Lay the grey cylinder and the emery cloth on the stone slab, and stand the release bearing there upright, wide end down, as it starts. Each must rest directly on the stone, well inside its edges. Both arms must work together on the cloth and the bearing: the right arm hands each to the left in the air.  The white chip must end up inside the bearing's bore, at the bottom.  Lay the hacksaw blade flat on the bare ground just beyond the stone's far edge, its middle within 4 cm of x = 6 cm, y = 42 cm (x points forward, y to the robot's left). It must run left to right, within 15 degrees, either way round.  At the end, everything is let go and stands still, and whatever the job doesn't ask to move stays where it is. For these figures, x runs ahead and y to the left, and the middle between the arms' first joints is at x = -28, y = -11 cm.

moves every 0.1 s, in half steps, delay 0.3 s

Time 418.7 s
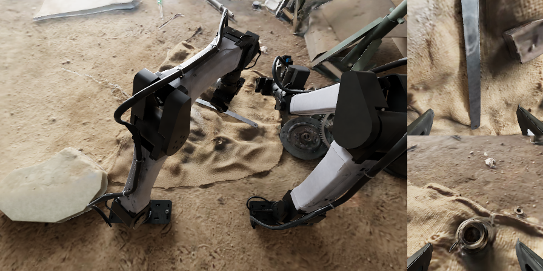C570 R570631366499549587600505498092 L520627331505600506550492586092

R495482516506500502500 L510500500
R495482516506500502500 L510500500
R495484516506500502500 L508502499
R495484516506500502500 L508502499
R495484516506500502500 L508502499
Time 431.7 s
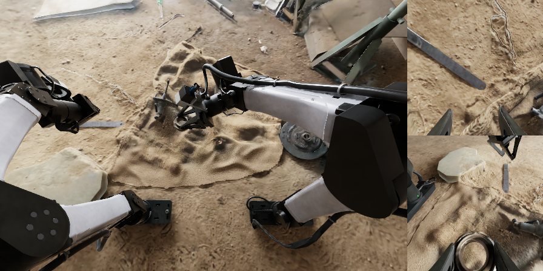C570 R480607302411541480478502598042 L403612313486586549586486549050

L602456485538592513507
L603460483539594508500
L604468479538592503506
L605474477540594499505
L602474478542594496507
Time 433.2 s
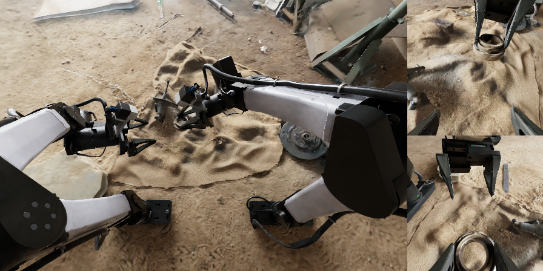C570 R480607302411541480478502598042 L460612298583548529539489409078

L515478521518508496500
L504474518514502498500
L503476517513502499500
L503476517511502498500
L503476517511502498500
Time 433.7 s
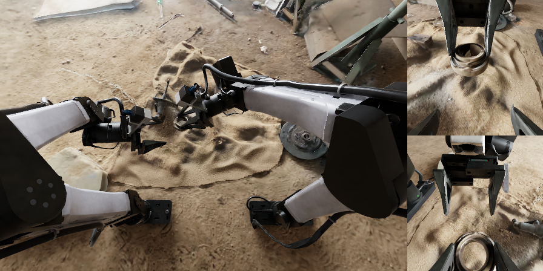C570 R480607302411541480478502598042 L467614299588544520525494403078

L503476517511502498500
L502476518510500500500
L502476518510500500500
L503476517510500500500
L503476517510500500500
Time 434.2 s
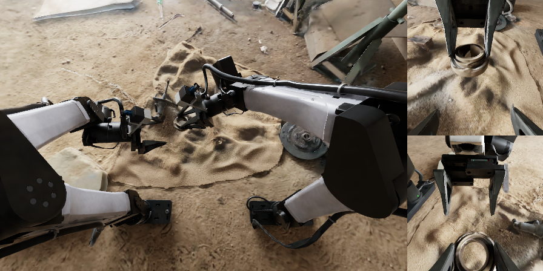C570 R480607302411541480478502598042 L467614299588544520525495403078

L504476515508500499500
L502476514508500499500
L502476514508500499500
L514464525508500499500
L527454534508500499500
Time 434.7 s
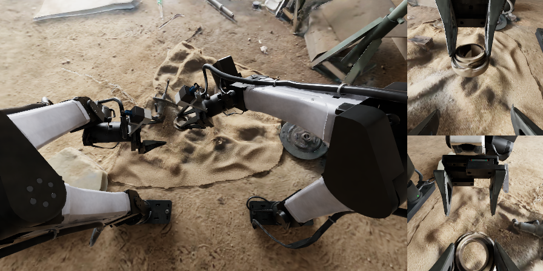C570 R480607302411541480478502598042 L467614299588544520524496403078

L543456536507500497500
L554458531505498496500
L554464521499496494500
L550472506490494490500
L543476502487494491500
L542476500489496492500
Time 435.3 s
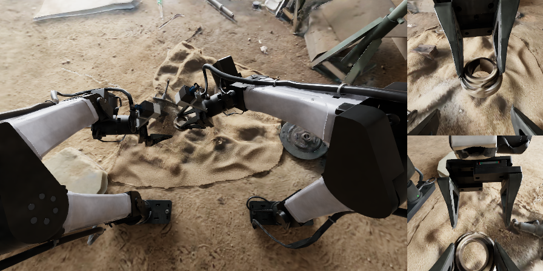C570 R480607302411541480478502598042 L475612305587545522521506402078

L539474501490496493500
L537476500492496494500
L526490492494496495500
L516504482494498498500
L509502484
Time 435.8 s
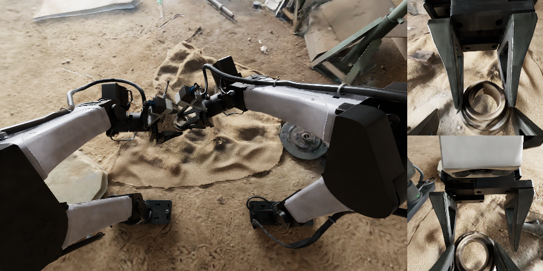C570 R480607302411541480478502598042 L482612307588543522523503403078

L507492493
L506482499
L506482499
L506482499
L506482499
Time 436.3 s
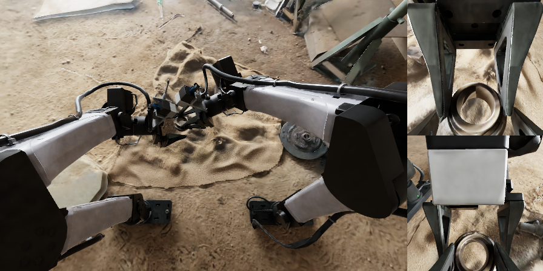C570 R480607302411541480478502598042 L483614305588543521524498403078

L506482499
L506482499
L506482499
L504484501
L504488501
L502492501
L502492501
L502492501
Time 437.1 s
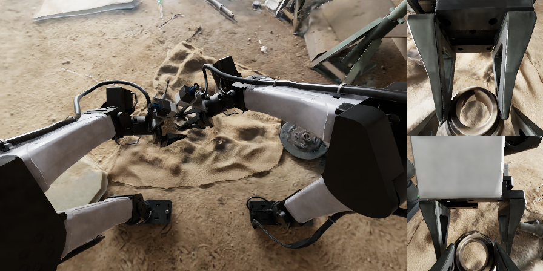C570 R480607302411541480478502598042 L484613305588543521524500403078

L502492501
L502494501
L502494501
L500494503
L500496503
L500496503
L500494503
L500496503
L500496503
L500496503
L500494503501500498492
L500496503501500498492
L500496503501500498484
L500496503501500498484
L500496503501500498484
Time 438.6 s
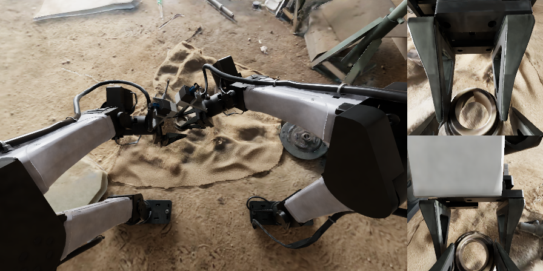C570 R480607302411541480478502598042 L484613304588543521524499403071

L502494501501500498484
L500494500501500498484
L500494500501500498492
L500494500501500498492
L500494500501500498492
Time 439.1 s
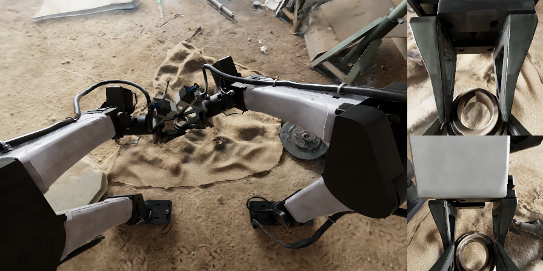C570 R480607301411541479478502598042 L484613305587543522524500403056

L500494500
L500494500
L500494500
L502496501
L502496501
L502496501
L503496500
L503496500
L503496500
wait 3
R502502501500502500514
R502502501500502500511
R501502498498502499506
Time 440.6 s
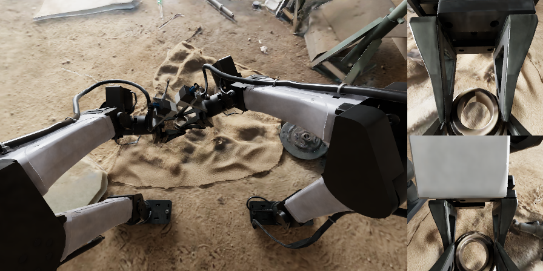C570 R480607301411541479478501598042 L484613305587544522525500403056

R504506495 L502498497
R504506495
R504506495495502496500
R521498498495502496500 L488498496
R539490504 L474498491
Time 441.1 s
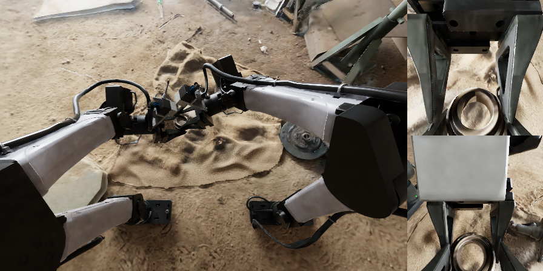C570 R480606302411540480478499598052 L484612305587543522525499403056

R560478516500508497500 L450496494504498501490
R574466534507514500500 L429492506510494503490
R578470549508534499500 L411480524514476508490
R574476558510552497500 L400470536514460515490
R577496558495570489500 L389458538506442519490
R582518557479584485500 L383454536493428520490
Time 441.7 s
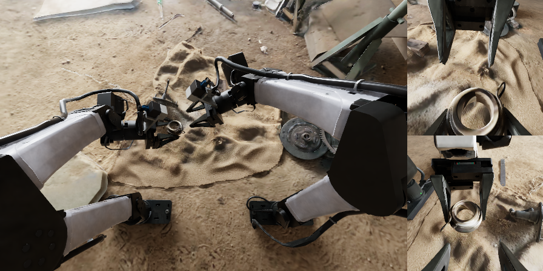C570 R490604307410542487486501599052 L474612301587543525531492405056

R580536563472592484500 L375464533484418515490
R581542566468598487500 L370474527475410511490
R577550568468602489505 L362488516474406506490
R574552568471606492505 L355496506473404503490
R569558565476608492507 L345506492476402500490
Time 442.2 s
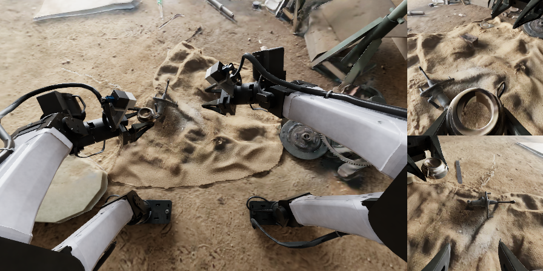C570 R502600321415543531531494595052 L451601309562549562569504428056

R564560559477608494505 L340512483478400499490
R559562555479608495508 L332520470484400498490
R559568555481610496506 L327524456488400496490
R559582555482610494509 L324532437491400496490
R561574559488610496507 L324536422494402495490
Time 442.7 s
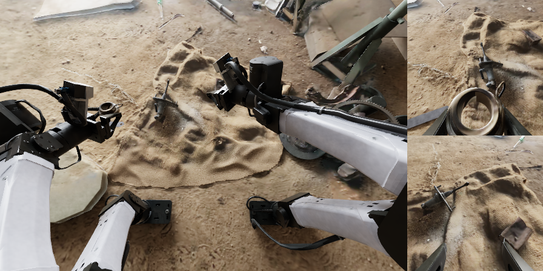C570 R508604334445548569578499562063 L422598308516554582598502479056

R557556564498598496506 L333542399497410498490
R555548560502586497500 L342548383501418498490
R551550549502560497500 L363560379503430500490
R541550539504540498500 L383566378504442498490
R531534522502524497500 L417576403502458497490
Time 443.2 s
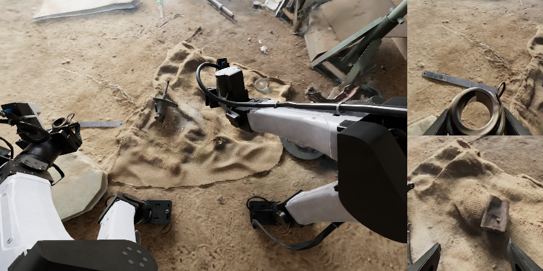C570 R512619345489557581599500513075 L388602292467551579593501538056

R526518509501516496500 L441582428501470496490
R522504504502514497500 L469588461499484494490
R522502504502512497500 L485590477497490493490
R520502502502512497500 L495576484497492493490
R520504502501510496500 L495562484495492494490
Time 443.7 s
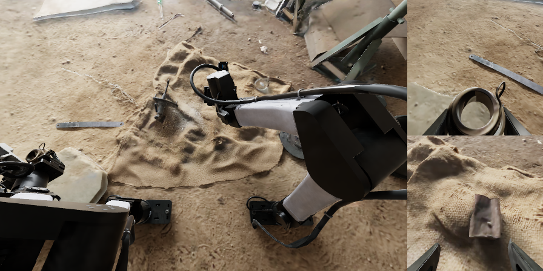C570 R514625349499557582600500501075 L371615274446546570579500561056

R520504502501510496500 L490550483495490496490
R520504502501510496500 L487546483494490498490
R519504501501510496500 L490548483494490495490
R520504502501510496500 L491550481494490495490
R518504503501510496500 L490536483495490496490
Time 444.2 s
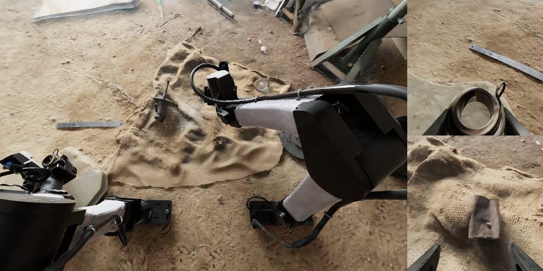C570 R514625349499556583600501501075 L371626274446546571579499561056

R516504502500508497500 L490526483495490496490
R514506501500508497500 L488516482494490498490
R514508501500506497500 L487514483494492498490
R514508501500506497500 L487514483494492498490
R513508499500506497500 L487514483494492498490
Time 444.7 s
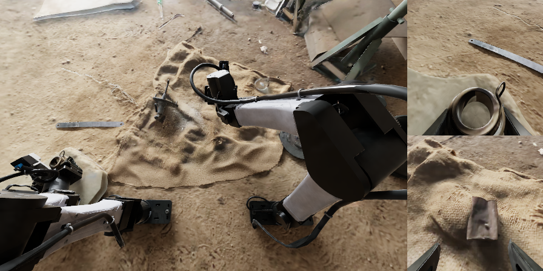C570 R515625349501556583600500499075 L372630274447547571579498561056

R513508499500506497500 L487514483494490498490
R514508501500506497500 L487514483494490498490
R514508501500506497500 L487514483494490498490
R514508501500506497500 L487514483494490498490
R516508499500506497500 L487514483494490498490
R514508501500506497500 L487512483494492498490
R514510498500506497500 L487512483496492499490
R514510498500506497500 L487510483496492499490
R514510498498506496500 L489512485494492498490
R514512498497506498500 L489512485494492498490
R512512497497506498500 L489510485494492498490
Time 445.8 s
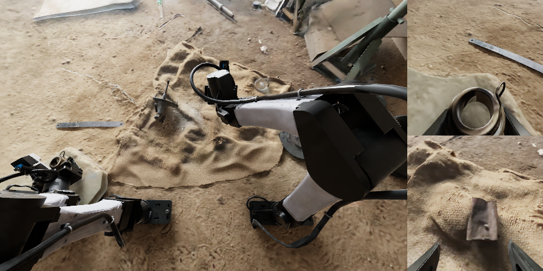C570 R515624350501555584600500499075 L372631274447547571579498561056

R512512497497506498500 L489510485494492498522
R512512497498504496500 L489510485494492498522
R512512497498504496500 L489510485494492498513
R512512497498504496500 L489510485494492498500
R512512497498504496500 L488510486494492498500
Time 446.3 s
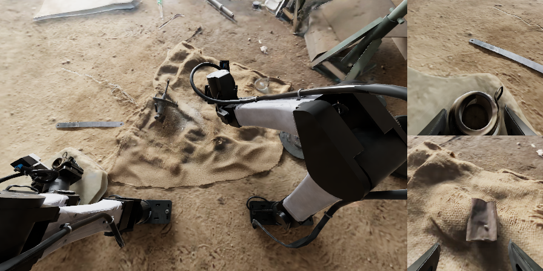C570 R515624350501555584600500498075 L372631274447547571579498561076

R512512497498504496500 L488510486494492498500
R512512497498504496500 L480490490496492505500
R512512497498504496500 L469472495499492512500
R511510495 L469436495501492513500
R510508497 L468404497501492513500
R508508496 L491384509495498511500
R507508497 L512382521489504509500
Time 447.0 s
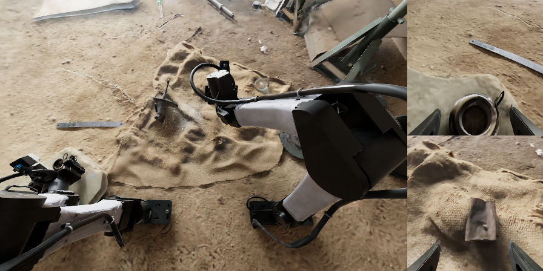C570 R515624350503555584600500497075 L371629274446546571579498561076

R505508496 L560422551480516508495
R505508496 L590458570470526508495
R505506496 L615492580462532505493
R505508496 L611496578458532507495
R505508496 L607494577460528508494
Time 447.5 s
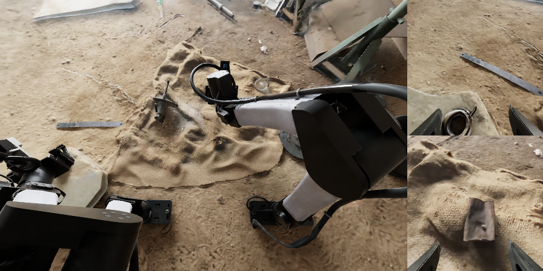C570 R516625350503555584600499497075 L384612283457552574586498551072

R505506496 L603494577460524508500
R505506496 L601496578459522505493
R505506496 L600498580460520503495
R505506496 L602500584462520505494
R505506496 L607502587463520503500
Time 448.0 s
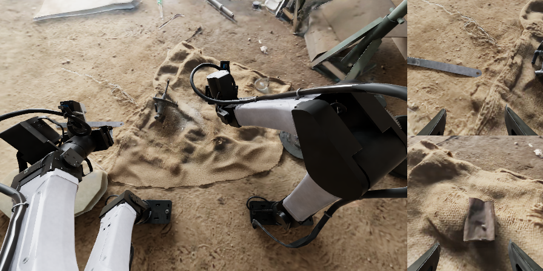C570 R516625350503555584600499497075 L417614304486573567599505515061

R505506496 L597502588469518502495
R504506495 L588506583473516503500
R504506495 L565518567478510504500
R504506495 L548528557481506506500
R501506496 L520542541484500505500
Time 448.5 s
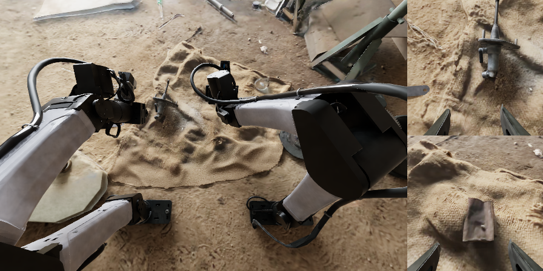C570 R516625350504555584600499496075 L444617321504589546599501489053

R502506497 L504552532487498508500
R501506496 L492536521491496509500
R501506496 L493514520499496509500
R501506496 L490496520504496508500
R501506496 L492492519504498508500
